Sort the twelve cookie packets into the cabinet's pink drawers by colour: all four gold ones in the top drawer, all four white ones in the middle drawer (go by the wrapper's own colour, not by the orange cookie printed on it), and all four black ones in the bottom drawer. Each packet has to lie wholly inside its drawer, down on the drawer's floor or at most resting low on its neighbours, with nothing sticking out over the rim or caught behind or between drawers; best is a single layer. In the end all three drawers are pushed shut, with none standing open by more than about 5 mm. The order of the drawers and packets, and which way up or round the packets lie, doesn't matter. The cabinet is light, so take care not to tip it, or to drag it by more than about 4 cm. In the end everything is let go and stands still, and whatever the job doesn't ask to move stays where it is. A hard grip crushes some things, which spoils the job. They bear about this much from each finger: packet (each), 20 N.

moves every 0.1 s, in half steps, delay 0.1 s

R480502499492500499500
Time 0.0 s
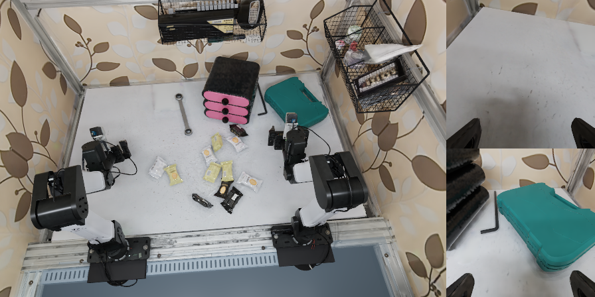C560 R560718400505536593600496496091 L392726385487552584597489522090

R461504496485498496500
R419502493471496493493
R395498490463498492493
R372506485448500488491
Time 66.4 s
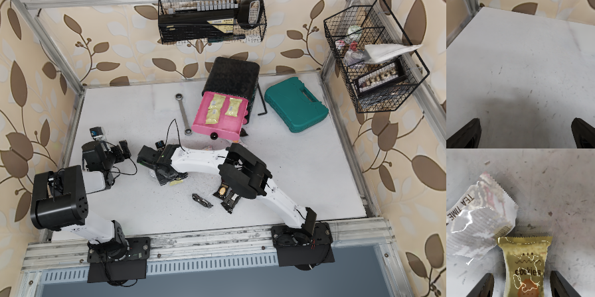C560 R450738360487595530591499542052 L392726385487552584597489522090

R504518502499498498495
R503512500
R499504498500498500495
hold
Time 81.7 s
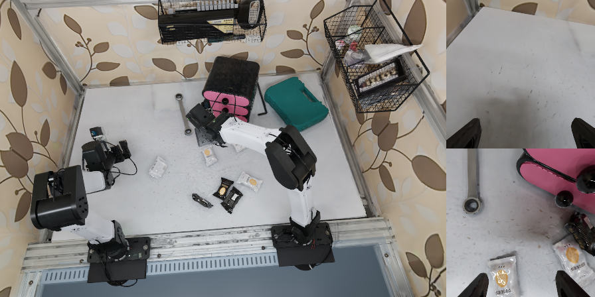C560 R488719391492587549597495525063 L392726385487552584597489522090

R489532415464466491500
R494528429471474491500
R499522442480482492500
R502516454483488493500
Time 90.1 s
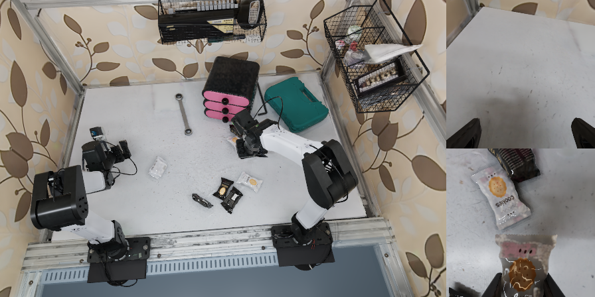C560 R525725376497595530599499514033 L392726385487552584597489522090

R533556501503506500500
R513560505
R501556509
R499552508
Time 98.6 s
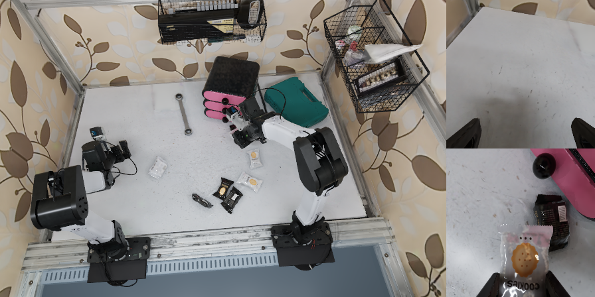C560 R515726393472590534577500564039 L392726385487552584597489522090

R494488502
R496498498
R498504497
R498504497
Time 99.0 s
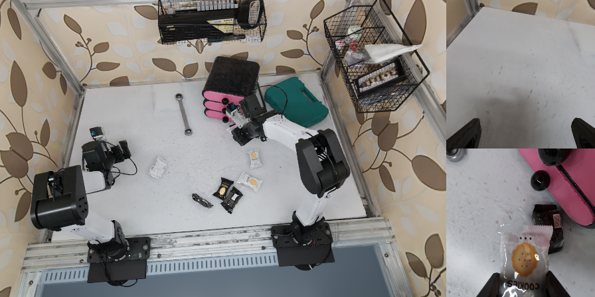C560 R514722394470588537577500564039 L392726385487552584597489522090

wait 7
R520494501500506500500 L515498504
R537486501500512500500 L532496507500504500500
R569472501500522500500 L562492515501508502495
R595462499500530500500 L584488519500510503495
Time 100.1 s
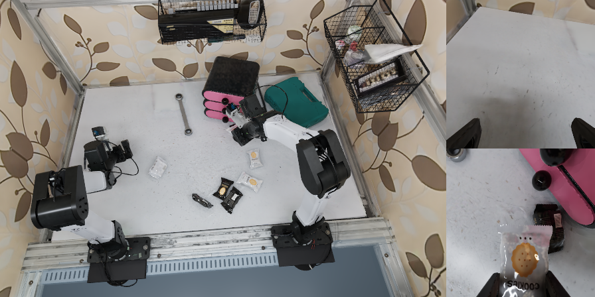C560 R514722394469588537577500564039 L394726386487552585597489521090

R608460500499536498500 L612482527500512503493
R604466498496536498500 L625474532502510503494
R581480494495528496500 L636470537502510503493
R566490493495522496500 L636476537501508504494
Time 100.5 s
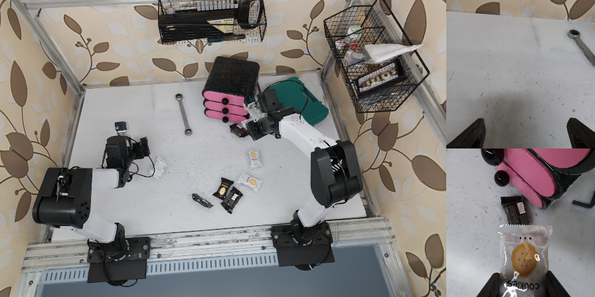C560 R529713395474587543586500551039 L416723390498551586599492507080

R541498493495514496500 L632486535498506504493
R528500495498510497500 L631494533495504506493
R519502496498508497500 L632494532495504506493
R519502499499508498500 L633492533496506508493
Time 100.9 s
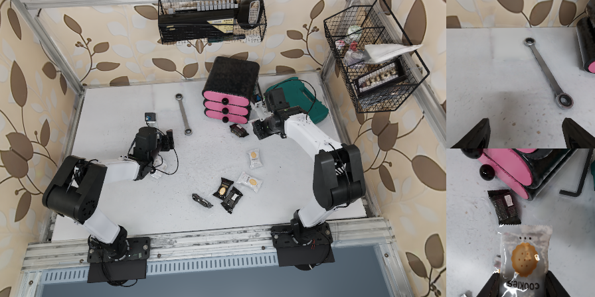C560 R533712394477588542588501547039 L442719397507550587600494496070

R517500500500506497500 L632494532496508508493
R517500500500506497500 L632498532494508509493
R514500500500506497500 L637498531494510509493
R512502499 L639500532494510509493
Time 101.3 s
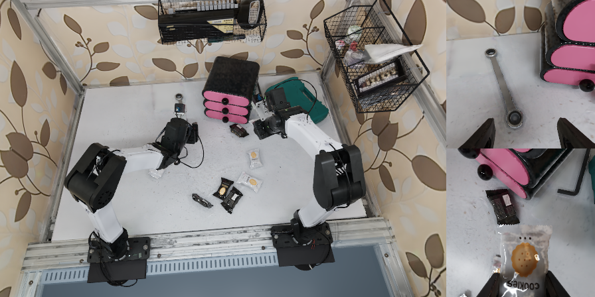C560 R534712394477588543589501546039 L464715403513549586599496487061

R506504498 L626502526494510509493
R503504498 L614506523492508510494
L581512514492506510495
L559514510492504510500
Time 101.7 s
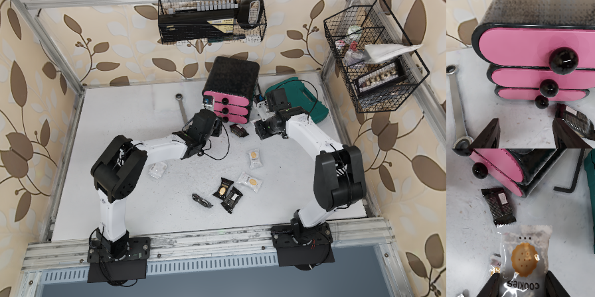C560 R536712394479588543590500544039 L490712409521549585597497477051

L532520504492500510500
L522520504494500509500
L513518501496498508500
L506518498496498505500
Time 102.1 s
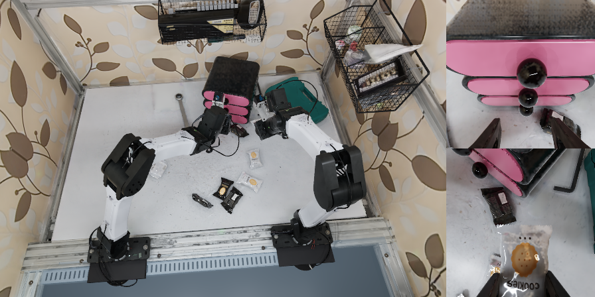C560 R536712394479588543590500544039 L497712411522550584597499475049

L502514499496498505500
L500512500
L500512500
L501510502
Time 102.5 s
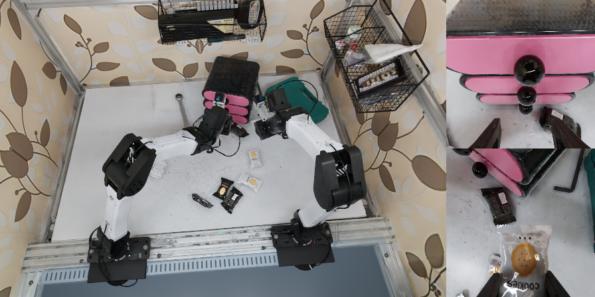C560 R536712394479588543590500544039 L497713410522551583597500475049

L501510502
L502508499
L502504499
hold
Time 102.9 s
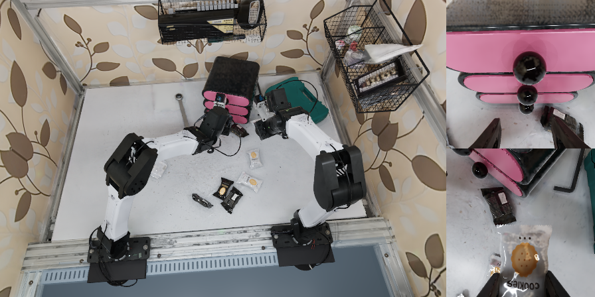C560 R536712394479588543590500544039 L497714410520553583597501476049

hold
hold
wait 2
L507510520
L515520538
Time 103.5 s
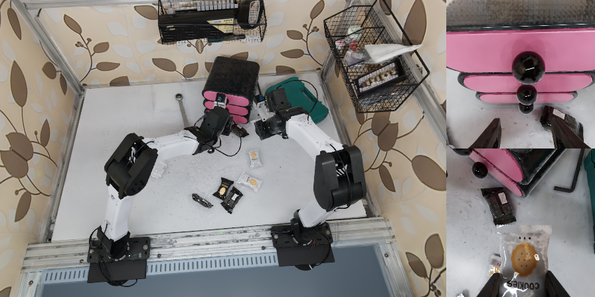C560 R536712394479588543590500544039 L497714410520553583597501476049

L517528549500498500495
L513532547500500500495
L501526543498500501495
L497520544
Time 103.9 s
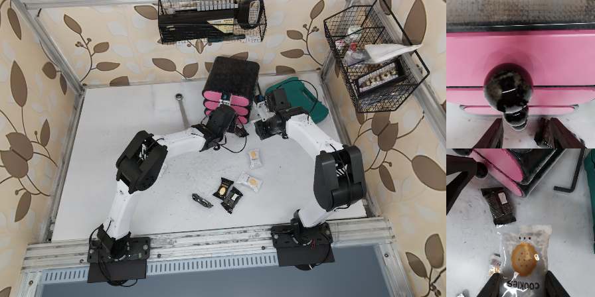C560 R536712394479588543590500544039 L502718416520552583597501476045

L497510531
L497508517
L495506503498504501495
L495504503498504501495
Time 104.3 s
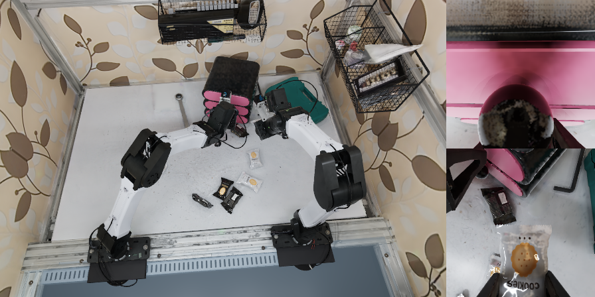C560 R536712394479588543590500544039 L502720421519552583597500477041

L495502503498504501494
hold
L498502501500502500493
L500502500500502500493
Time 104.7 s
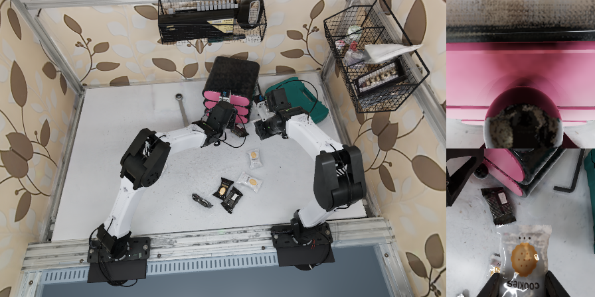C560 R536712394479588543590500544039 L502720421520552583597500477034

L502502499500502500493
L503500498500502500493
L505500497500500500493
L503500498500500500495
